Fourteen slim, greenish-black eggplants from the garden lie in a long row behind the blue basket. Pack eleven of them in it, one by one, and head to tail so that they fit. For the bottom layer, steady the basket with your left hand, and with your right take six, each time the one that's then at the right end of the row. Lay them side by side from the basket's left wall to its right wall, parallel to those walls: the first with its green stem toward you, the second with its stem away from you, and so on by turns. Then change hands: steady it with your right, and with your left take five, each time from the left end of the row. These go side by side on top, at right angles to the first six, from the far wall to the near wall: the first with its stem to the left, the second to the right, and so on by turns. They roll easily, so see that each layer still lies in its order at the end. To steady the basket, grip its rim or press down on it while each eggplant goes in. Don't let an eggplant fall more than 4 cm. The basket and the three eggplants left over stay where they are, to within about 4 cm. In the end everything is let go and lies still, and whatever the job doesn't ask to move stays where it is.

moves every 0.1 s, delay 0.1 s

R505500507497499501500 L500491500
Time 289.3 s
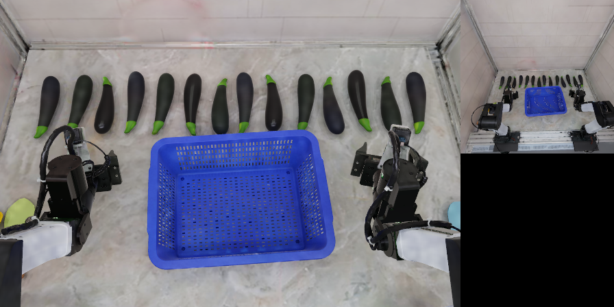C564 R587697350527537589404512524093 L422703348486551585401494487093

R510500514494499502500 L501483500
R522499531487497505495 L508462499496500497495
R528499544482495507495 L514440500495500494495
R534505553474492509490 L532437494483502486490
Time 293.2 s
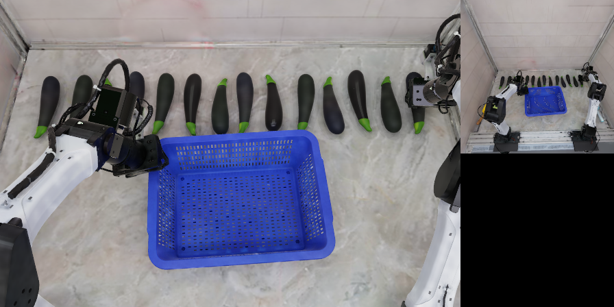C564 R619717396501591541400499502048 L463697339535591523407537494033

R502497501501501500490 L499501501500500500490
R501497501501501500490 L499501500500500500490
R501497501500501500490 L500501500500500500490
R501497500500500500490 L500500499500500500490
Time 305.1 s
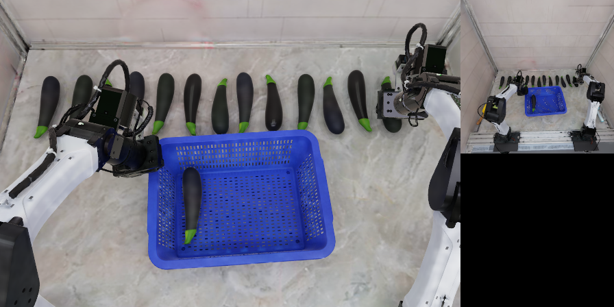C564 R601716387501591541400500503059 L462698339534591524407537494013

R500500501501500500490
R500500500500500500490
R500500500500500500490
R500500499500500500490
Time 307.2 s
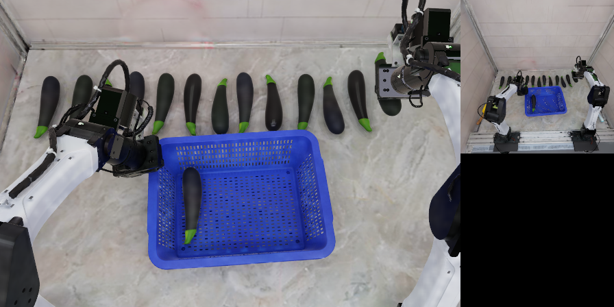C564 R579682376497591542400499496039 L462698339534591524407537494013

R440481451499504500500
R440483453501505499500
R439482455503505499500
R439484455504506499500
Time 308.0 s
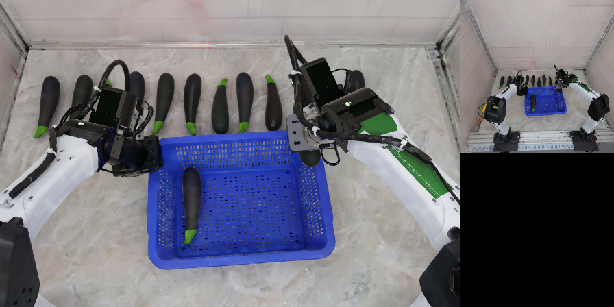C564 R532680344494592538401499489039 L462698339534591524407537494013

R444493456503508500500
R444498458504508500500
R444503461504508500500
R443514465504508499500
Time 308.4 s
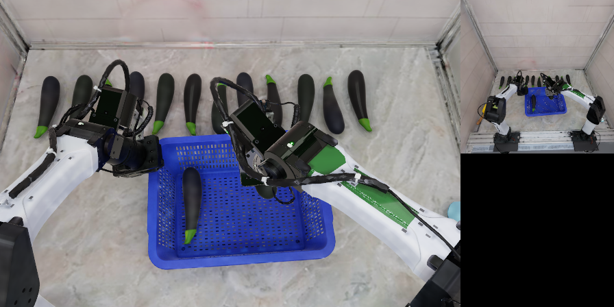C564 R510681327493592538401498487039 L462698339534591524407537494013

R444522467504508499500
R455534475504509500500
R464542484505508501500
R480537498506508502500
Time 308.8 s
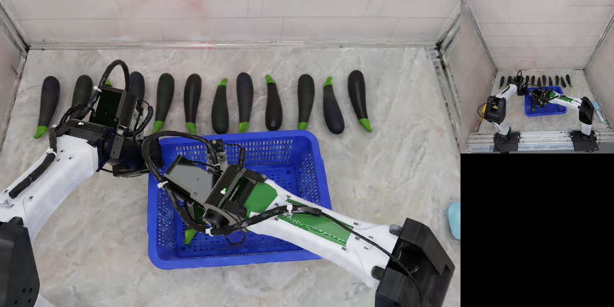C564 R494691315495593536401500486039 L462698339534591524407537494013

R491533505506507501500
R497517510506507501500
R497504510506505502500
R498497509506504501500
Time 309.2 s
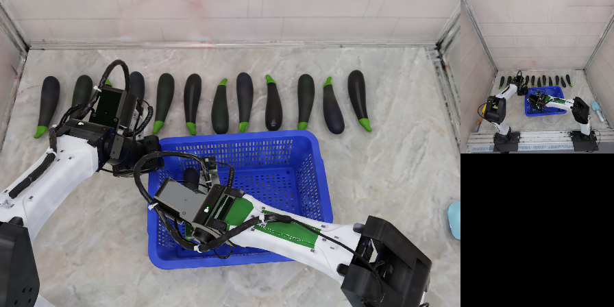C564 R491702313496593537400499490039 L462698339534591524407537494013

R500496507505503500500
R502497506504503499500
R503497506504503498500
R503497505504503499500
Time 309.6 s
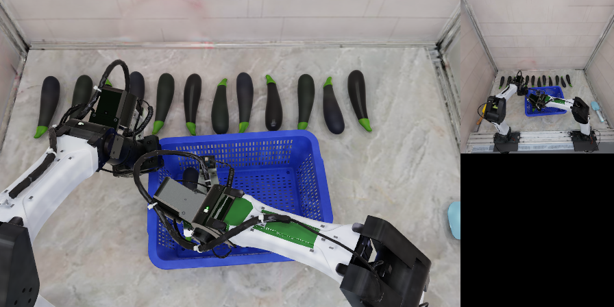C564 R490702314495592539400498492040 L462698339534591524407537494013

R502498503503502499500
R501499501
R500499500
hold
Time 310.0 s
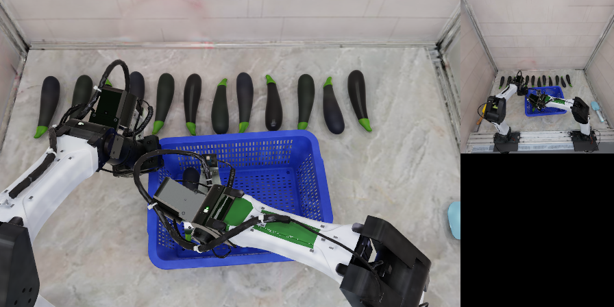C564 R491701315497591542400499494040 L462698339534591524407537494013

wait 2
R498509499
R498518500
R497529500
R498537499
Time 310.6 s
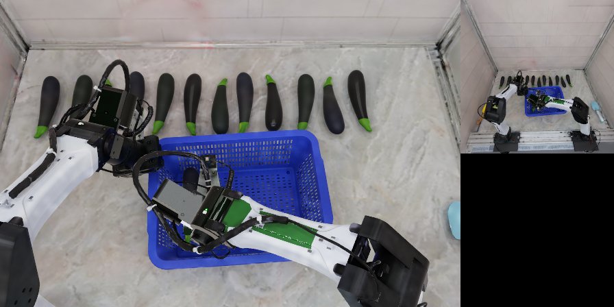C564 R490705315497591542400500494040 L462698339534591524407537494013

R495534499
R492526500
R492513501
R495506501
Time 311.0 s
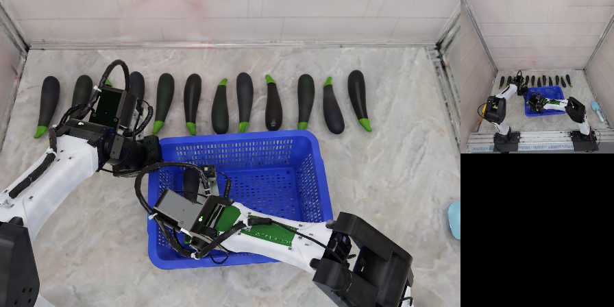C564 R489714315498591541400501493040 L462698339534591524407537494013

R498503501
R500503500
R501503500
R501503500
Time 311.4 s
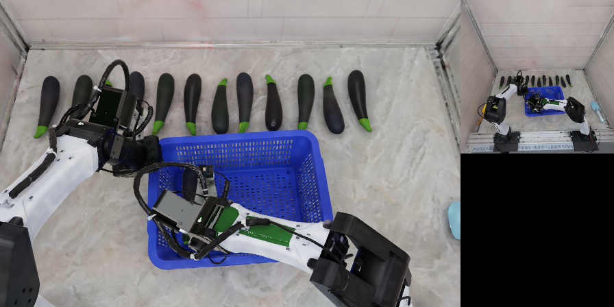C564 R488714315497591542400499493040 L462698339534591524407537494013

R502503500499500500514
R502503500499500500507
R502496500
R502489500
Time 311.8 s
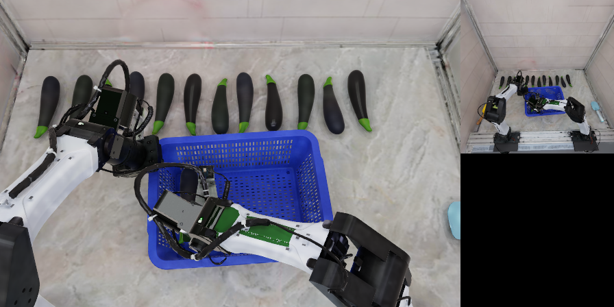C564 R489714315497591542400499493047 L462698339534591524407537494013

R501481500
R501474500
R500457502
R499443503
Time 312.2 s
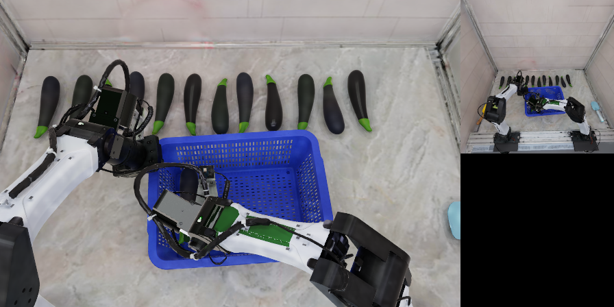C564 R489713314499591540400502493047 L462698339534591524407537494013

R511427513
R524418521
R543427533
R556440542499500500500
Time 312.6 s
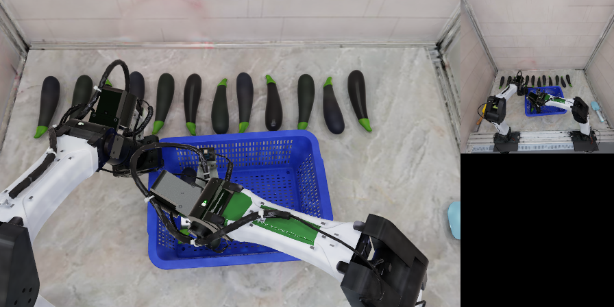C564 R493693321496590543400498496047 L462698339534591524407537494013

R562458544498498498504
R561468544498496499500
R558474545499494500505
R556476546500493502500
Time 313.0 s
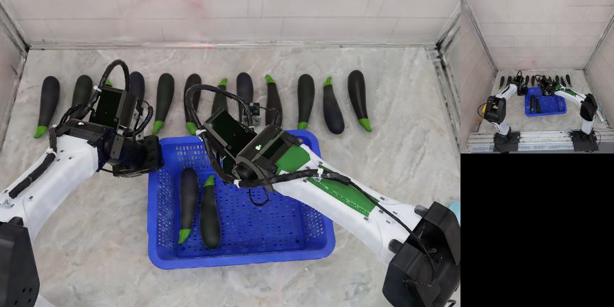C564 R515685338502591541400502502051 L462698339534591524407537494013

R555479547500493502500
R552481549501493503500
R550481552502492504500
R548485554503492504500
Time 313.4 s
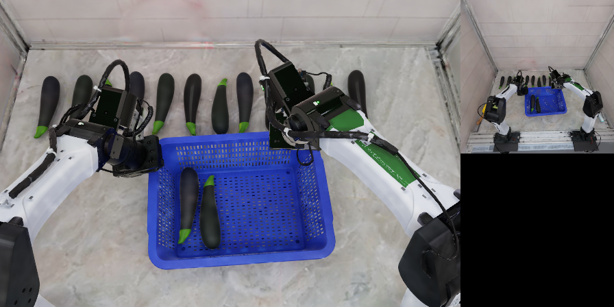C564 R537682354504592540400502504052 L462698339534591524407537494013

R548493555502492503506
R548498554501492502506
R548500554501492502506
R549500554501492502500
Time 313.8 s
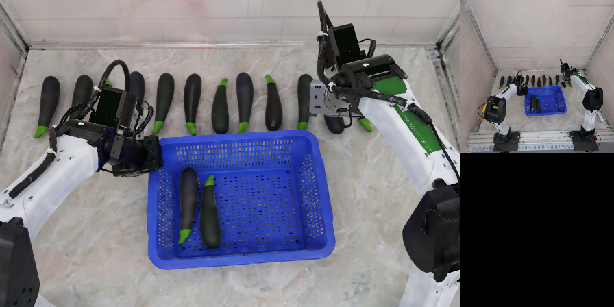C564 R557682372504591541400502505059 L462698339534591524407537494013

R550506551501492502500
R550512549500493502500
R542525541500493502500
R535534536500493503500
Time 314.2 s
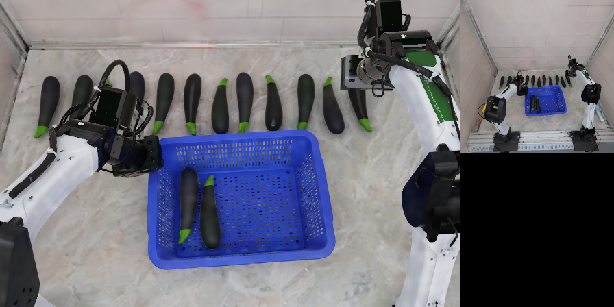C564 R577688390505591542400503505060 L462698339534591524407537494013

R519533522500493503500
R505526517502493503500
R495508513504494503500
R492498510505494503500
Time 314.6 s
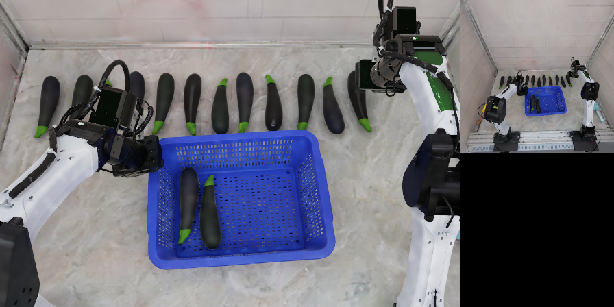C564 R584699393504592538400503504060 L462698339534591524407537494013

R493496508504495503500
R493497506503496503500
R493497504502496503500
R493498503501496503500
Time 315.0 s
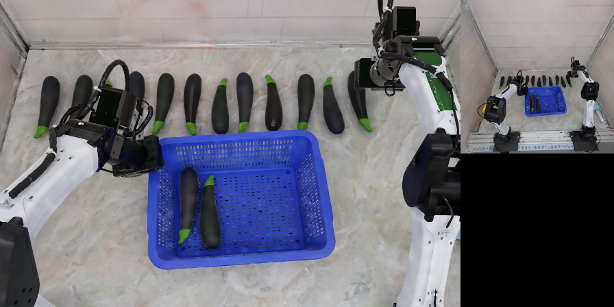C564 R583699395503591540400502503060 L462698339534591524407537494013

R494498503501497503500
R496498503501498502500
R498498502
R499498502
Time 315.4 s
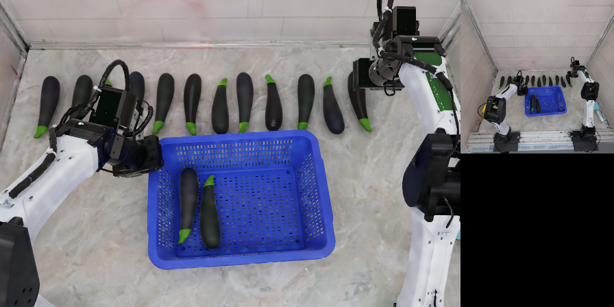C564 R582699395500591541400500500060 L462698339534591524407537494013

R500498502
R501498502
R501498502
hold
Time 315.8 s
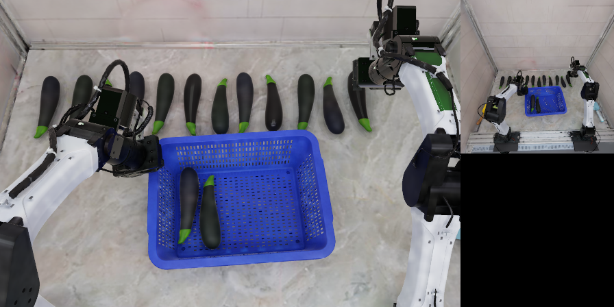C564 R582698396500591541400500500060 L462698339534591524407537494013

hold
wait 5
R500510502
R500520504
R500537506
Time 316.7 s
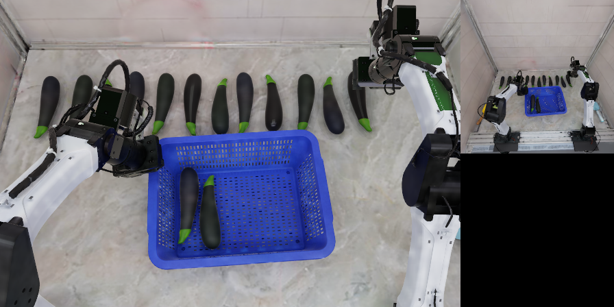C564 R582700396500591542400500500060 L462698339534591524407537494013

R500550507
R500549504
R500539504
R500519504
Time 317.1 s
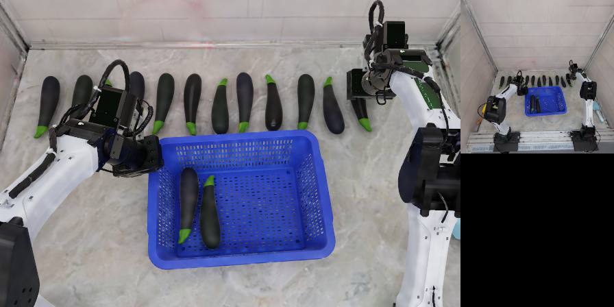C564 R582713397500592539400500500060 L462698339534591524407537494013

R500505505504501500500
R500500504503501500495
R500501501501501500495
R500500500501500500490
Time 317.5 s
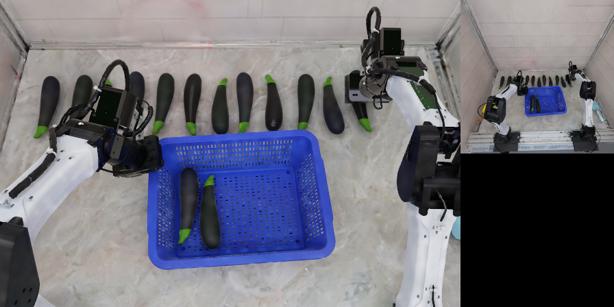C564 R582716398500591541400500500056 L462698339534591524407537494013

R500500499500500500490
R499500499500500500490
R500500498500501500490
R500500498500500500490
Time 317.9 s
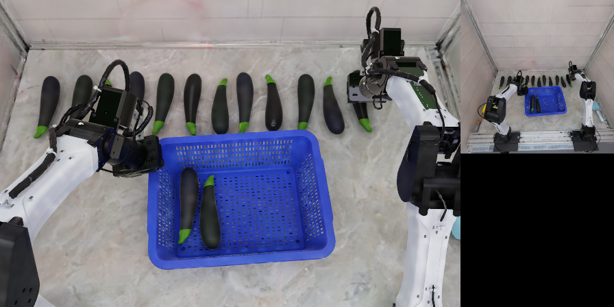C564 R582716398500591541400500500042 L462698339534591524407537494013

R499499498500500500490
R499498498500500500490
R499498498499500500490
R499498498499500500495
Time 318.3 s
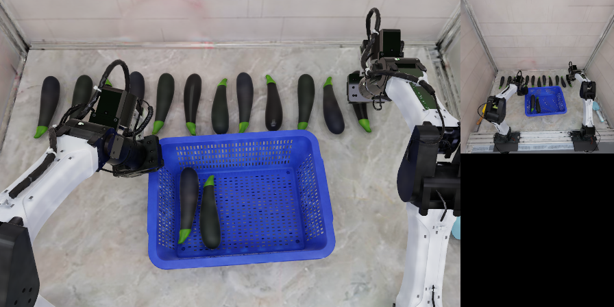C564 R582717398500591542400500500039 L462698339534591524407537494013

R500498498499500500495
R499489498499500500495
R499481498499500500505
R499457498
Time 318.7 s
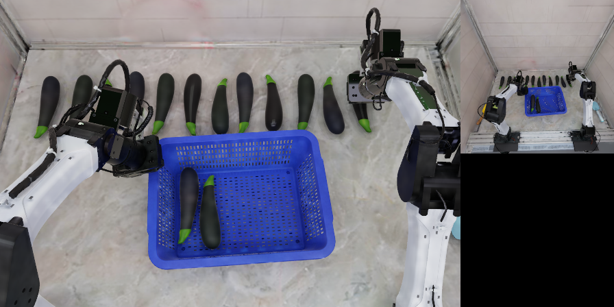C564 R582717397500591540400500500039 L462698339534591524407537494013

R499435500
R490415495504500500500
R480409485504500500500
R463423464
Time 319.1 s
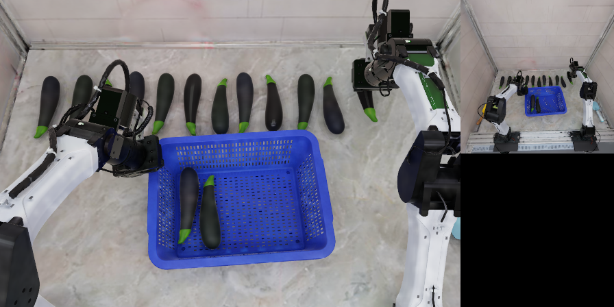C564 R580698396499591541400499499039 L462698339534591524407537494013

R450434455500499500500
R441452447
R440466446
R441480446501502500500
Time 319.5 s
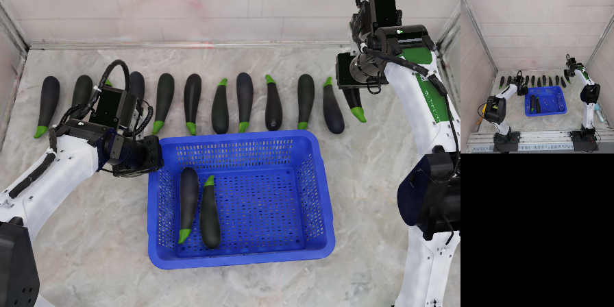C564 R563682382497592540400499495039 L462698339534591524407537494013

R443484450503503500500
R443486453504504501500
R442486456506504501500
R441488457507505501500
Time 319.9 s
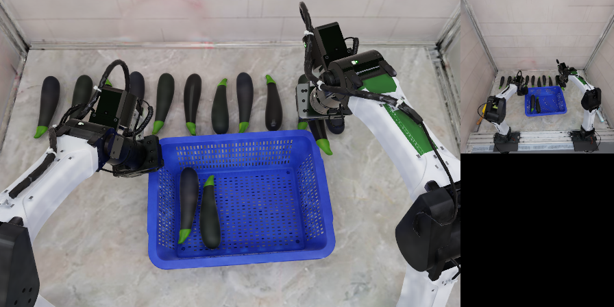C564 R538680359497593535400500491039 L462698339534591524407537494013

R441491456507505501500
R441495457506506502500
R442499457506506502500
R444507458506507502500
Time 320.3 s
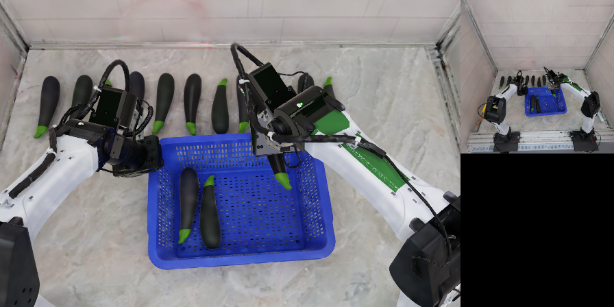C564 R519681343496593536401501488039 L462698339534591524407537494013

R445514458506507502500
R459533472505507502500
R471551486505507502500
R488556502504507501500
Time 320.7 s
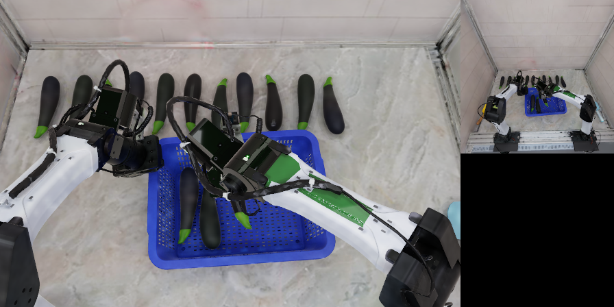C564 R500689324494593537401499487039 L462698339534591524407537494013

R495548513505507501500
R493524517506505502500
R492506518507504503500
R494500516506503502500
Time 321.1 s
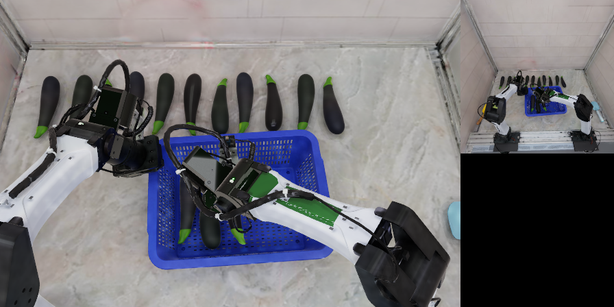C564 R500701324496593537400500491039 L462698339534591524407537494013

R497500514505503501500
R499501512504503500500
R500501511504503500500
R500501509503502500500
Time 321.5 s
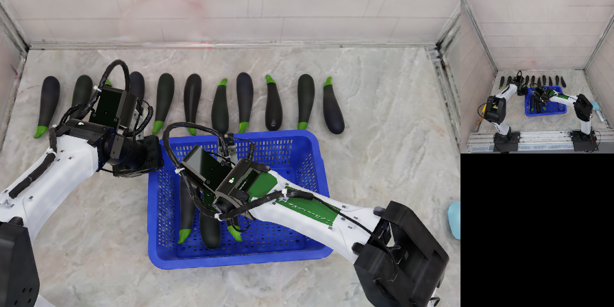C564 R499701326496592539400499492039 L462698339534591524407537494013

R499500507
R499499504
R499499503
R499498502
